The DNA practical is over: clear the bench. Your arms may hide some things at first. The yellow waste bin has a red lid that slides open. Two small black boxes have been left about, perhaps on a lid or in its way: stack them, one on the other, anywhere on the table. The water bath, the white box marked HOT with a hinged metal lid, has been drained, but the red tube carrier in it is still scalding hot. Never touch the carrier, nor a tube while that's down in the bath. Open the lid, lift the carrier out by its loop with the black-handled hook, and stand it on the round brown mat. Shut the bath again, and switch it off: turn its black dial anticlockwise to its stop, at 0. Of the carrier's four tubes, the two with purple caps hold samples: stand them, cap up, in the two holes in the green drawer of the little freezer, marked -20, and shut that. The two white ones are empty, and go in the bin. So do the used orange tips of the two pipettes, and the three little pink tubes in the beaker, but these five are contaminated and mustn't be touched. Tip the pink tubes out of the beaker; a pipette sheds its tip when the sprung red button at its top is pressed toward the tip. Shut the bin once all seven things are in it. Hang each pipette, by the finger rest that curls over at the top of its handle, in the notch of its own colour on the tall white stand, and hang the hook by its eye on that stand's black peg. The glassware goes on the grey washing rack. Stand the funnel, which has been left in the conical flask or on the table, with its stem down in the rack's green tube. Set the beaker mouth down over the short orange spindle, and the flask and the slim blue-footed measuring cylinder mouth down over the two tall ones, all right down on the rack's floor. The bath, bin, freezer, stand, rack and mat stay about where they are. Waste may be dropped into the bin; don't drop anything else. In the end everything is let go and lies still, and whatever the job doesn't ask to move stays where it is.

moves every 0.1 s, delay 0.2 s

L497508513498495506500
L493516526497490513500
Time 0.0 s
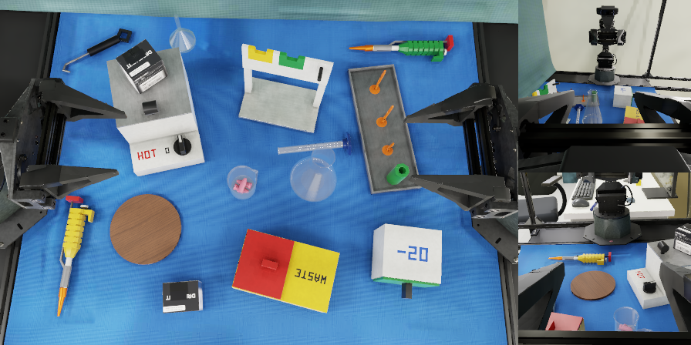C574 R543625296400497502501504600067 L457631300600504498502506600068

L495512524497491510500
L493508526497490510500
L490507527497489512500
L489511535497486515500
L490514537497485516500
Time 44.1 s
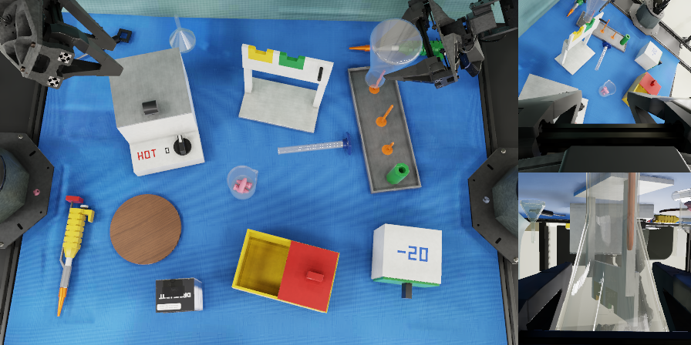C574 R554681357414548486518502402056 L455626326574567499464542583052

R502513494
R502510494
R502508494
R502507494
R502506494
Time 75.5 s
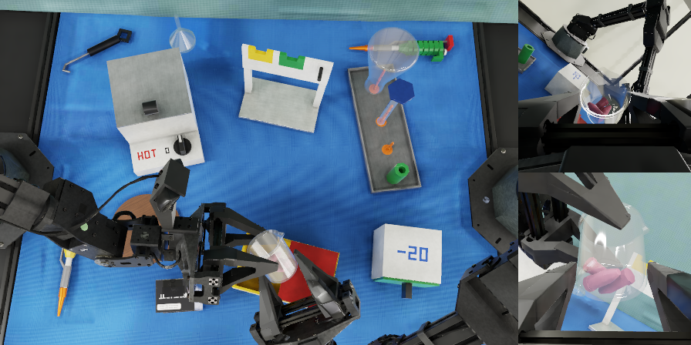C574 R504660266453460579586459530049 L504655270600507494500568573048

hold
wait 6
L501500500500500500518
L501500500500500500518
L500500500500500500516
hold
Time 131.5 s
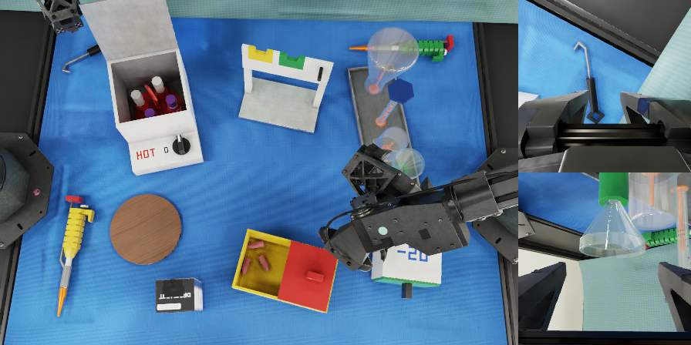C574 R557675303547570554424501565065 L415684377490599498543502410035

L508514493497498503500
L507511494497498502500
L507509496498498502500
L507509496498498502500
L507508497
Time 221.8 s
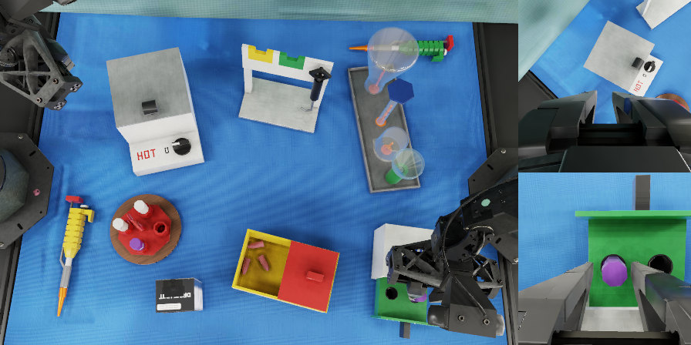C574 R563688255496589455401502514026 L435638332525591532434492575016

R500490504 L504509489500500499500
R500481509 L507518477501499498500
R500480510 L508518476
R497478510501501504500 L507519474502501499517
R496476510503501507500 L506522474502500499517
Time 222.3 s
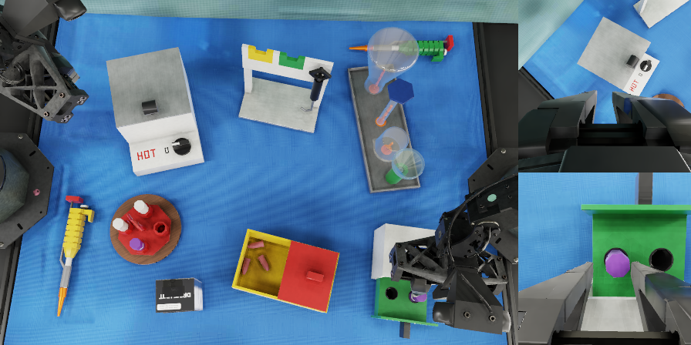C574 R564685257496589455401502514026 L437641327526591533433493574016

R495479508503501508500 L506519476501501499511
R486484508505501511500 L507520475502502499500
R478487508507502514500 L507522474
R478489505506502513500 L506520476502501499500
R471491503507501515500 L506520475503501499500
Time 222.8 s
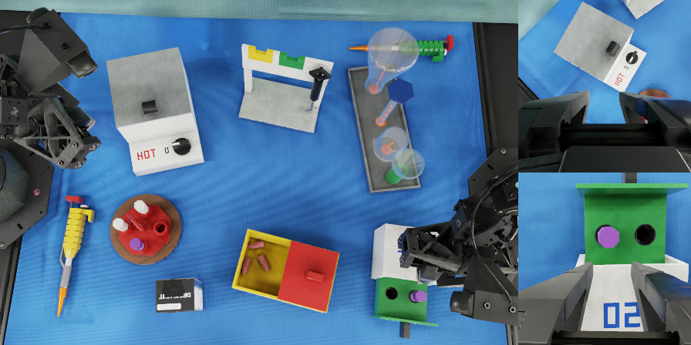C574 R563678261487591460402492515026 L439649316529590534432494573033

R463493503508501516500 L506522474503500498500
R466494502507501514500 L505519476503502499500
R464496503507501514500 L505520475504502498500
R459497504507501516500 L504522474504501497500
R464497502506501514500 L503519477504502498500
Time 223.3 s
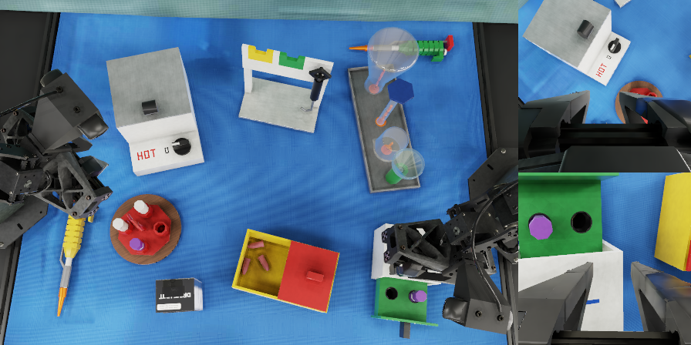C574 R552677264468591472405472516026 L442658304532588536432494573033

R463496503505500516500 L503520476505502497500
R459496504506499518500 L503522474505501496500
R464495504504499515500 L502519477505502497500
R464494505503498515500 L500518476505502496500
R460494509503499517500 L500519474505501495500
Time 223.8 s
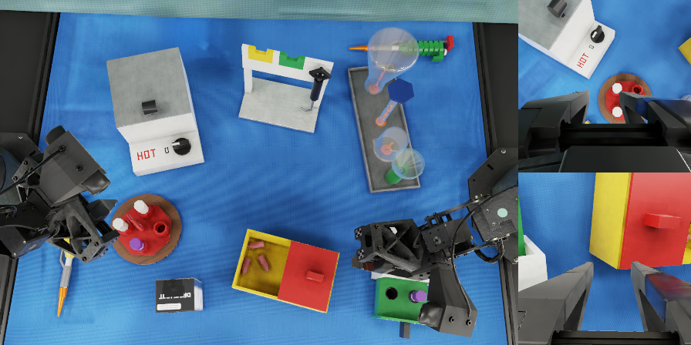C574 R538678267449584481414451512026 L443666292537584540432495573033

R461493510502499516500 L499517475505502495500
R461493511501498516500 L498517474505503495500
R459491514500497517500 L498518473505502493500
R460491514499497516500 L498517473505502493500
R459490515499494515500 L501517481505501492500
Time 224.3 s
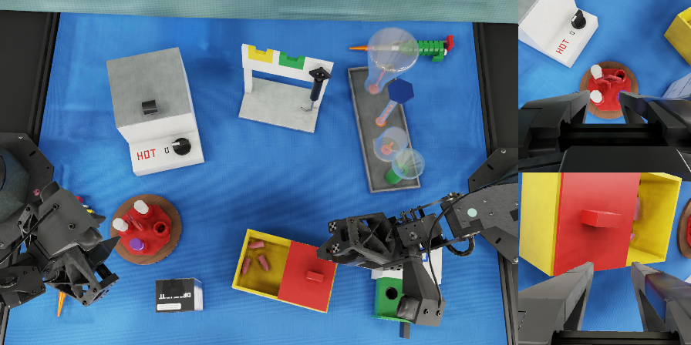C574 R524678271433573483426433507026 L443674280544579544433497574033

R459491515500491515500 L506517489505500490500
R460491514500491515500 L508516494505500489500
R459491513498491514500 L505509498504501493500
R457492512497490514500 L501504502503501498500
R458492512496490513500 L499500504
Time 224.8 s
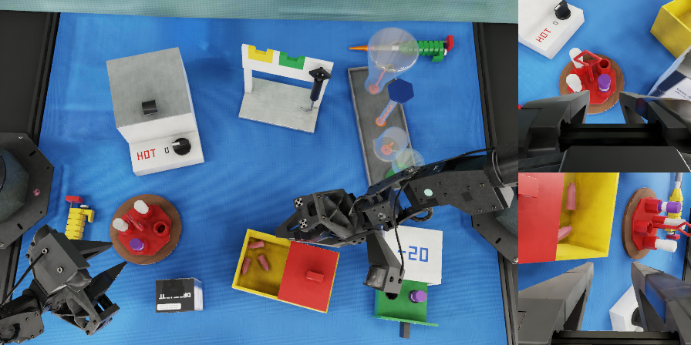C574 R508677278422558477440420502026 L444683272554569548433502574033

R458494511495489512500 L499500504
R460496509496488510500 L499499504
R464496508496489509500 L499499504
R474495506497492507500 L499499504
R479495503497493506500 L499499503
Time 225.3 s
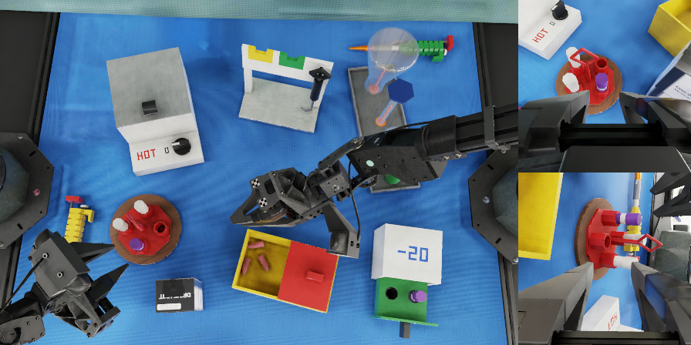C574 R491678284419544462454411497026 L444683272555568548433501574033

R481496502497493506500 L500499502
R482495502497494506500
R484495503497495505500
R487494503497496504500
R488493502497497503500
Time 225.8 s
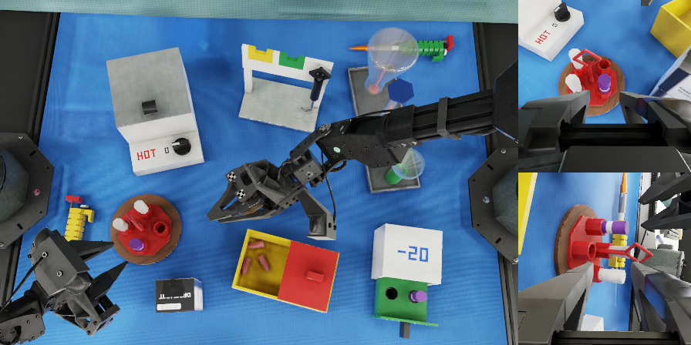C574 R483680285420537452460408495026 L444683273555568549433500574033

R489494503497498503500
R488493503497497504500
R489493503498497504500
R491491503498498503500
R495491502
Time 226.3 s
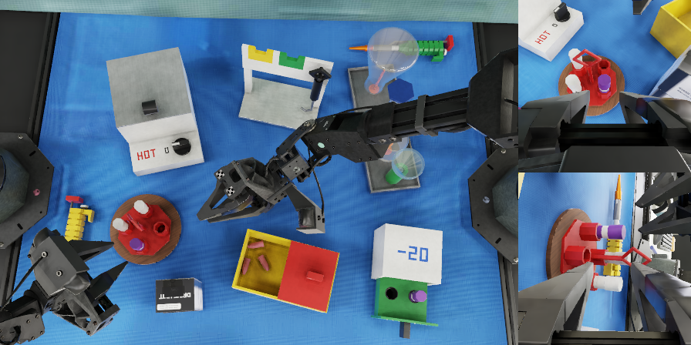C574 R479682286422534447463407495026 L444683273555568549433501574033

R496491502
R497490502
R497491502
R497491502
R497492503
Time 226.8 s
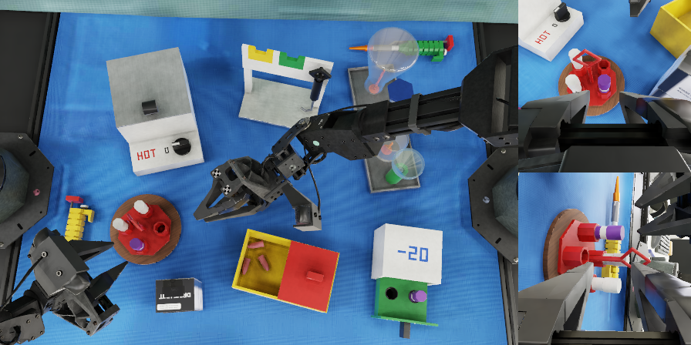C574 R478682286422533446464407495026 L444683273555568549433501574033

R498493501
R499495500
R500495500
R500495500
R500496500
R500496500
R500497500
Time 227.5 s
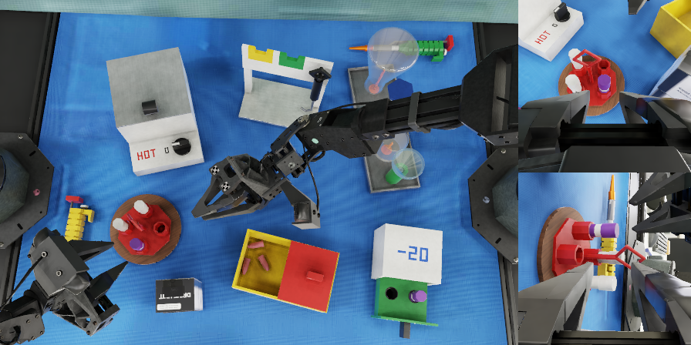C574 R477681287422532446465407496026 L444683273555568549433501574033

hold
hold
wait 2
L504504504
L507509508
L509512510
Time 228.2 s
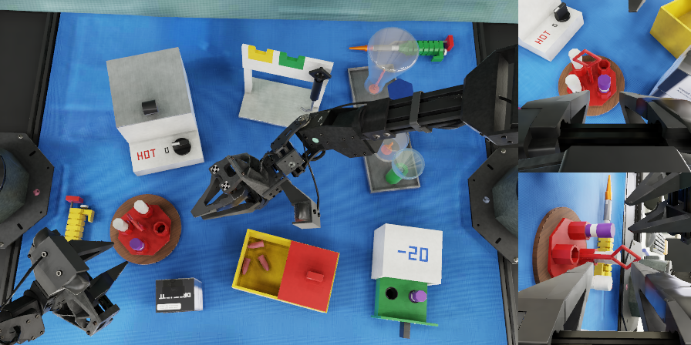C574 R477680287422531446465406496026 L444683273555568549433501575033

L508512510
L506511508
L504507505
L504507504
L503508505
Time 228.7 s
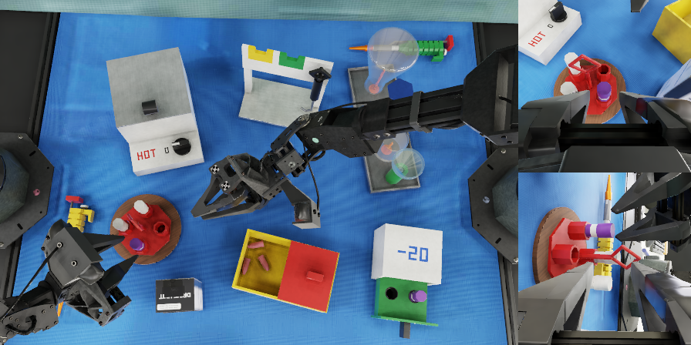C574 R477680287422531446465406496026 L447686276555568548433501575033

L504509506
L504508507
L503507505
L502505504
L500504502
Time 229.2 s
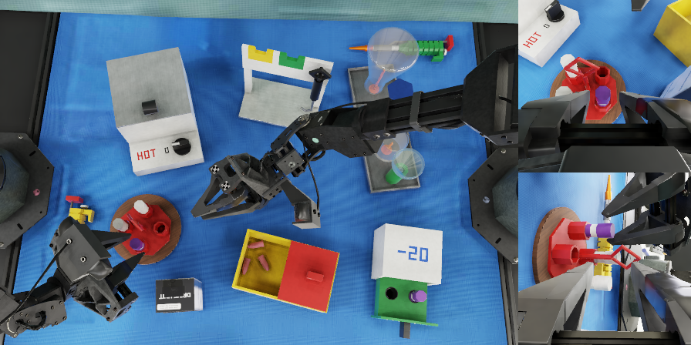C574 R477680287422531446465406496026 L449689277556568548434502575033

L500503502
L499503502
L500502502
L500502502
L500502502
L499502501
hold
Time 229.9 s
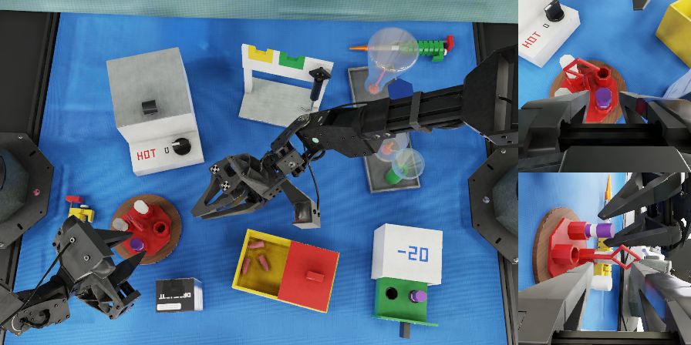C574 R477680287422531446465406496026 L450689278555568548433501575033

hold
hold
hold
L500500500501500500467
L500499500500500499467
L500500500500500500481
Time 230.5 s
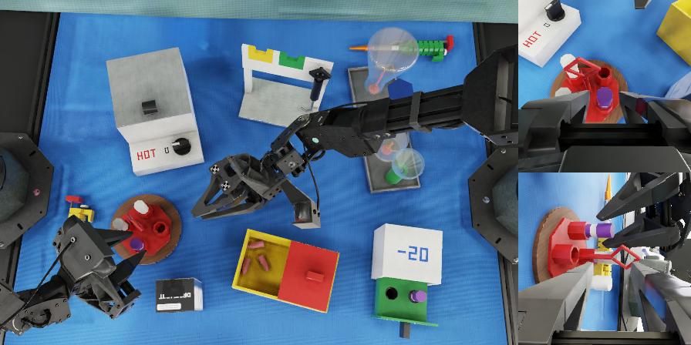C574 R477680287422531446465406496026 L450690278555568549433501574026

L500499500500500500485
L500499500500500500485
L500500500500500500485
L500500500497500499490
L500500502494500499490
L500496501495500499490
L500492500497500500490
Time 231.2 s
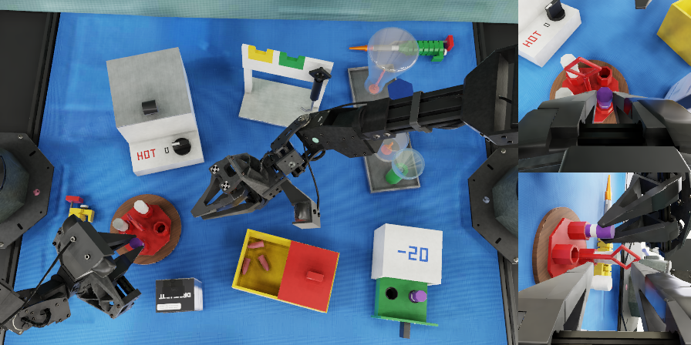C574 R477680287422531446465406496026 L450690278555568548433502574016

L500487500
L501485500
L501483501
L502482499
L503482498
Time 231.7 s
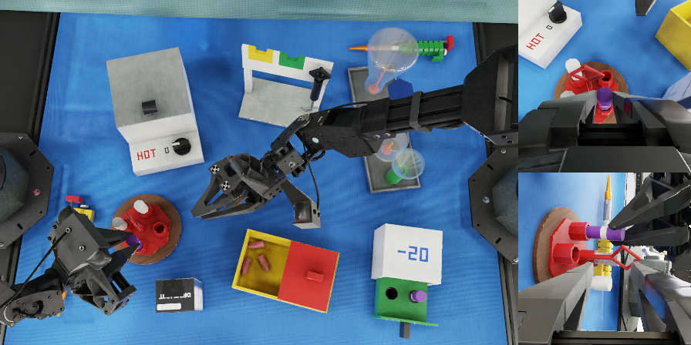C574 R477680287422531446465406496026 L449686279555570546434503575016

L503482498
L504487497
L503492498
L504495497
L504496497
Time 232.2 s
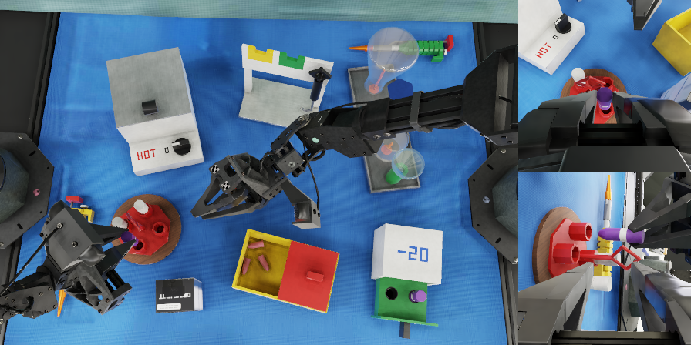C574 R477680287422531446465406496026 L449681279555570546434503575016

L504497497
L503497498
L503497498
L502498498
hold
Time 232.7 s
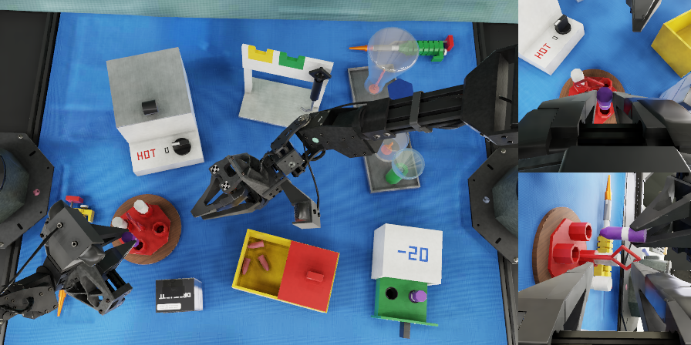C574 R477680287422531446465406496026 L449680279555570546433504574016

hold
hold
R512498500503505495500 L501488495
R525495501506510490500 L502477491
R534493492506511487500 L513473488501499501490
R536494481506510487500 L523476486502500502490
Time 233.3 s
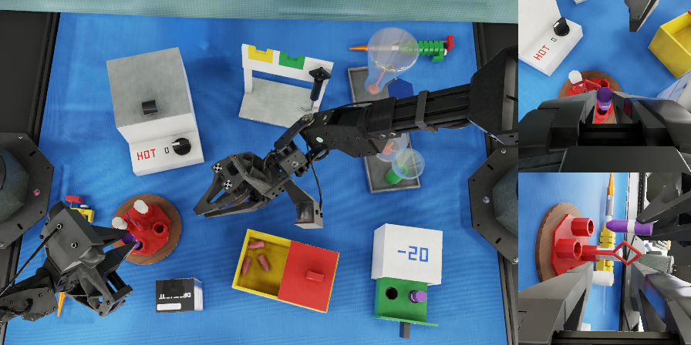C574 R480679288421535450462407496026 L450678278555570546433504574016

R533497477505508489500 L526482487502500503490
R531498476504507490500 L531489492503500503490
R531498476503506491500 L536494494504500503490
R532498475503506491500 L540497495504500503490
R523501481502503494500 L529498497503500502490
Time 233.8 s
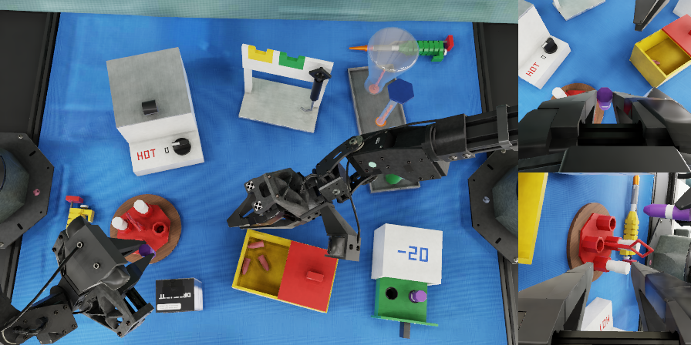C574 R493673281421550464448414495026 L460669273553570547434500575016

R525502484503504494500 L530498496502501501490
R530502486503505493500 L535498495502502501490
R535500483503506492500 L541498494501503501490
R525503486502503494500 L530498496
R526504489503503495500 L530498495500502500490
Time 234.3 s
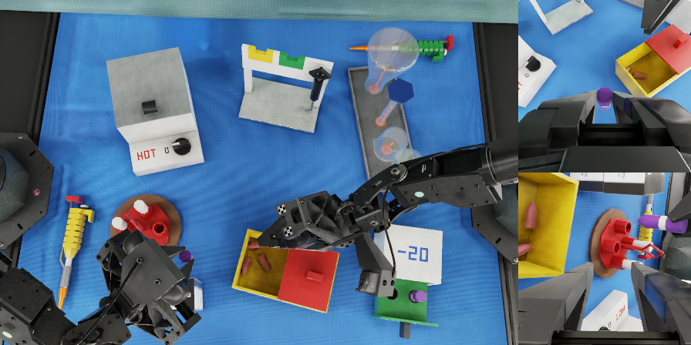C574 R504669273422557473442419497026 L475668270551570550435494576016

R532504492503505494500 L534497491500503500490
R539503489503506493500 L540496489499504500490
R528505490502503494500 L529496492
R528506494502503494500 L529497492499503499490
R532507496502504494500 L534496490499504499490
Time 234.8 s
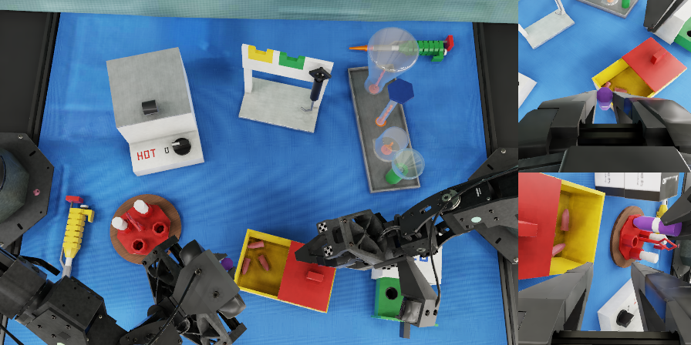C574 R517666268424561479437422499026 L489667268552570548438493578016

R539506493502503493500 L541495488498505499490
R528508494502502494500 L529496492498503499490
R528508495501501495500 L530495493498503498490
R533508496501502495500 L535496490498505498490
R539508494501501494500 L541495489498506498490
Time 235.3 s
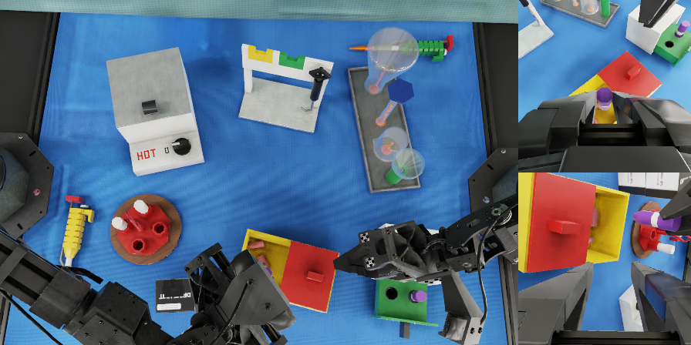C574 R530664265426565483434425503026 L503667264554571545442493581016

R528510495502500495500 L529495493499503498490
R528510497501500495500 L530496494498504497490
R533510498500500495500 L535497492498506497490
R539509495499499495500 L542497491498507496490
R528509495500499495500 L530495495498504496490
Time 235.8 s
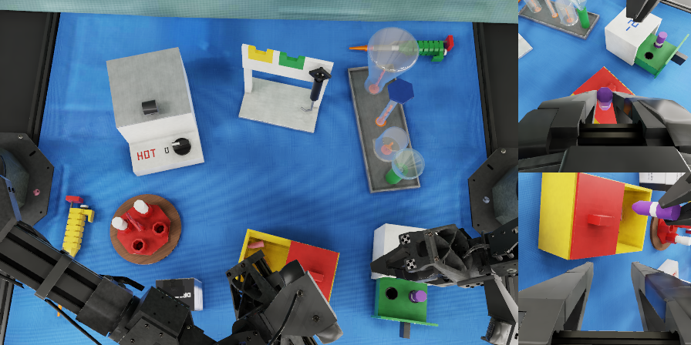C574 R543664264427567483432427506026 L516667260558571540448494585016

R527509497499498495500 L530496495498505496490
R532510498497498495500 L535497493498506495490
R539509496496497495500 L542497493498507495490
R528510496499497496500 L530496496498505496490
R528512498498496495500 L530498497498505495490
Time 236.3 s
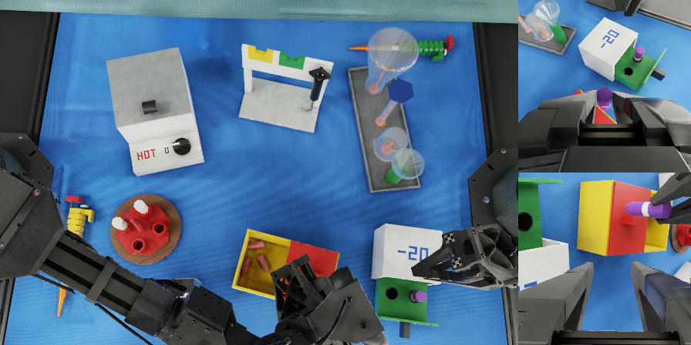C574 R557663262430567477429430511026 L531670258563569535455496589016

R532514501496496495500 L535500496498507494490
R537514500494495494500 L539503497498508494490
R527513499498495495500 L529498498498505495490
R512512500502497497500 L522500500498504496490
R502510501504500498500 L518502498498504497490
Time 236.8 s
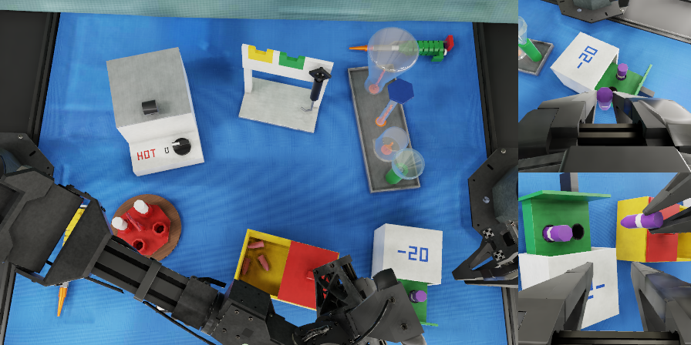C574 R571664261434566464426435515026 L545674257568567528463498593016

R500509501505500498500 L517504497498504498490
R500508500505500499500 L515501499499503498490
R500508501505500499500 L512496499499502497490
R500508500505499499500 L509495499498502497490
R499507500504499499500 L506494497498502497490
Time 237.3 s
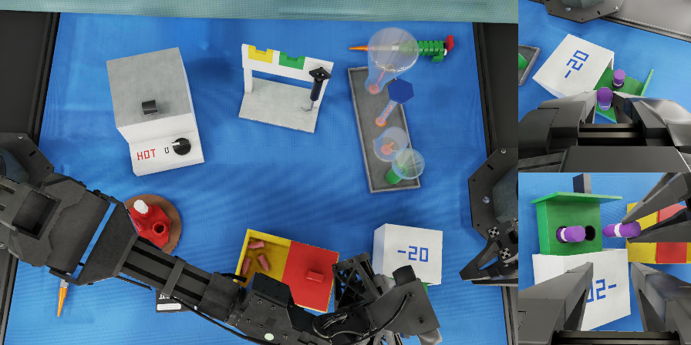C574 R573665261435566462425436516026 L551680258569568526467498594016

R499504500 L505495498498501497490
L504496497
L503497498
L504496498499501498490
L503494499
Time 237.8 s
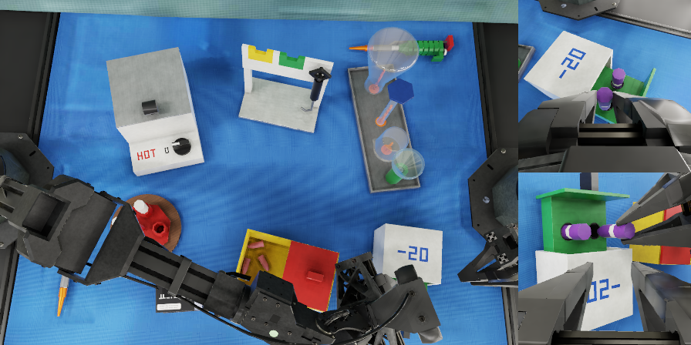C574 R573667260436568464424436513026 L553683258570567524468499595016

L503492499
L502490498
L502490498
L502490498
L502490498
L502490498
L502491499
L502492499
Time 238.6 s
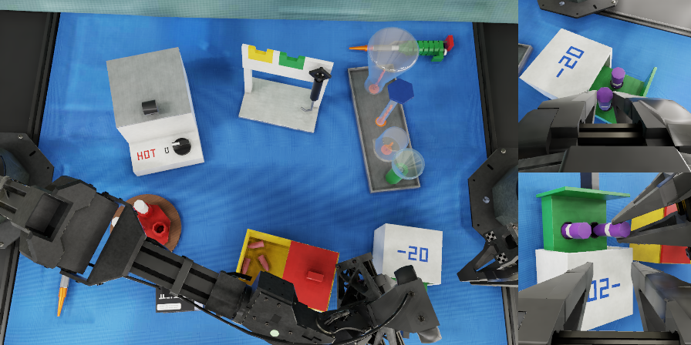C574 R573667261436568464424436513026 L553684258570567524468499595016

L501492499
L501492500
L501492500
L501493500
L501494500
L501496500
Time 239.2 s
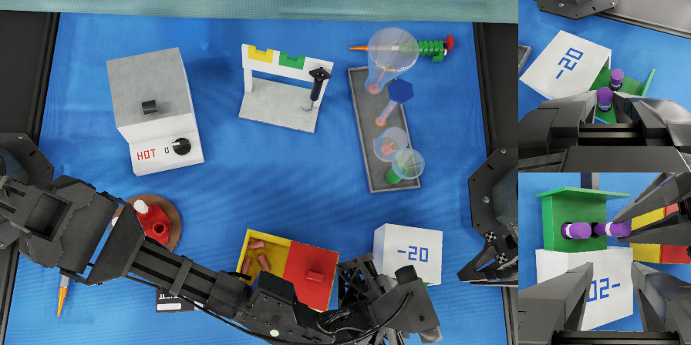C574 R573667261436568464424436513026 L553684258570567523469500595016

hold
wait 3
L499503499
L499506499
L500508500
L499511501
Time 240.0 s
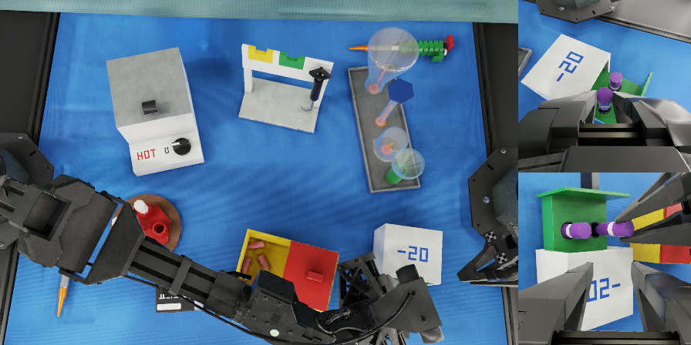C574 R573667261436568464424436513026 L554682257571566523469500595016

L498513501
L498517502499500501490
L497519503
L497517503
L497513503
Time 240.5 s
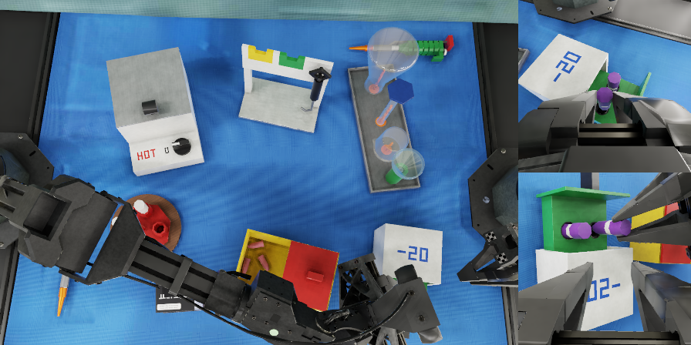C574 R573667261436568464424436513026 L554684257572566522469502595016

L498510502
L498509501
L498509501
L498509501
L498509501
L498509501
L498508501
L498508501
L498507501
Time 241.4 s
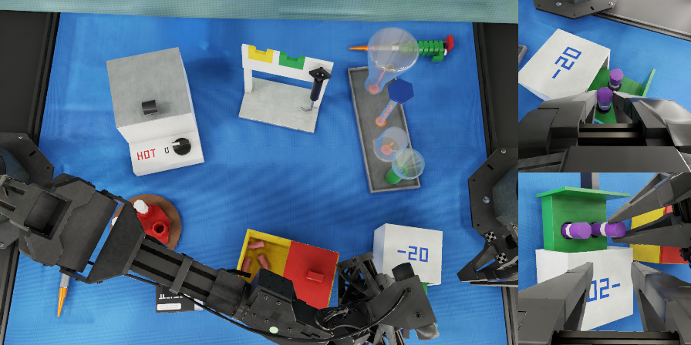C574 R573667261436568464424436513026 L554685258572566522469502595016

L499505500
L499504500
L500503500
L499503500
L500503500
L499503500
hold
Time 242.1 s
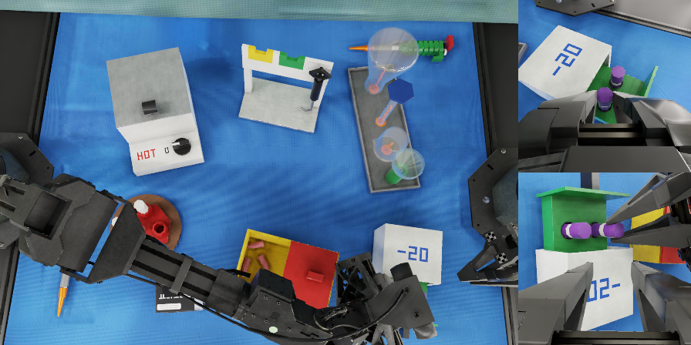C574 R573667261436568464424436513026 L553687258572566522469502595016

hold
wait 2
L500499500499499500514
L500499499499499500511
L501498499499500500509
L501498499
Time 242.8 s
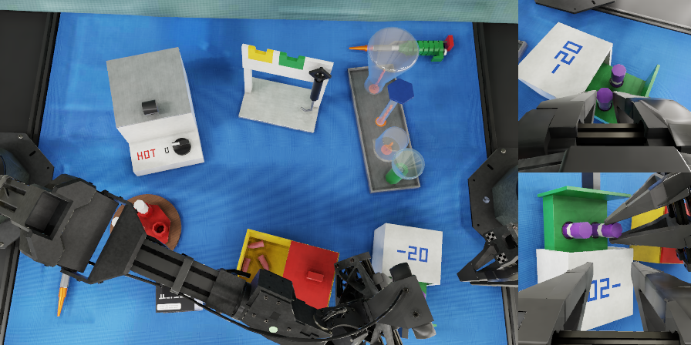C574 R573667261436568464424436513026 L553687258571567522469501595021

L501498499
L501498500
L493489497
L484482493
R496503493502502493500 L475473491500500500500
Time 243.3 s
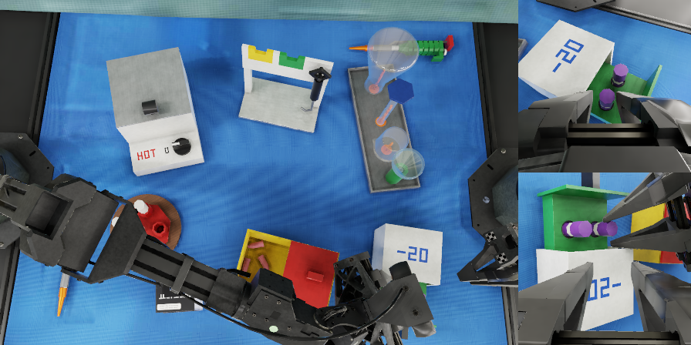C574 R573667261436568464424436513026 L553688258571567522468502595025

R493506486504503487500 L470466488499501501500
R489508484504504484510 L466463490497502503500
R489508483503504485510 L464464493496502504500
R490507484502504486506 L463466496496502505500
R490507484502503487500 L462469499496502505500
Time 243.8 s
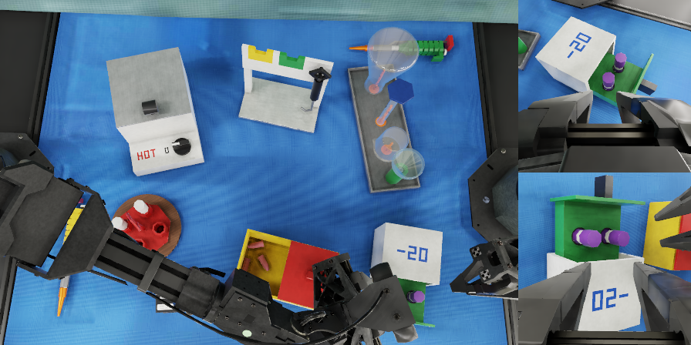C574 R571668256446578469416446511032 L542679257568570521468502595026

R490508485502503488500 L461471500495502505500
R489508486502503487500 L460473501495502505500
R493505490501502491500 L470480500497502503500
R492506491500503491500 L470482500497502502500
R491507489500502490500 L466483501496503503500
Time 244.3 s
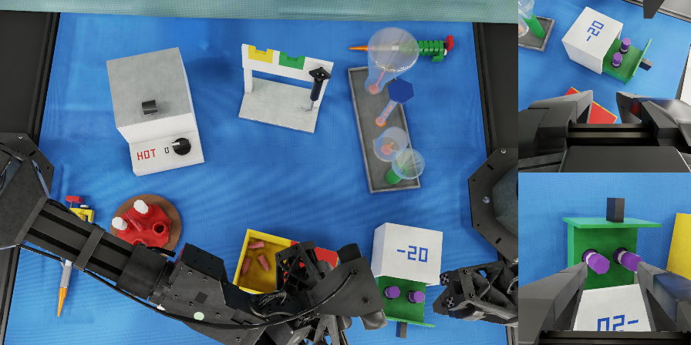C574 R566671250461588474408463513035 L527668258563577515470506595026

R489508488501502488500 L461479501495503503500
R493505492500502491500 L471483499497503502500
R492504491500501491500 L470484500497503502500
R490505490499501489500 L465486501496503503500
R487506488499502488500 L460483502495503503500
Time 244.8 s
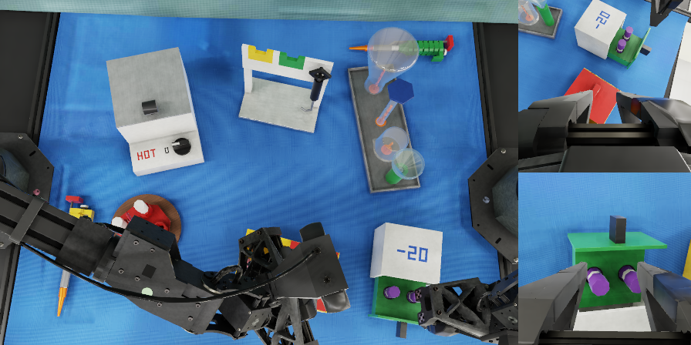C574 R562674245474594476404477514035 L515660260560579509471510595026

R490504492499502491500 L470487501497502502500
R493508494499501491500 L470489501497502502500
R494513494499500490500 L465489502496503502500
R494517495499501488500 L460486502495504502500
R495511496498501491500 L470492501497503502500
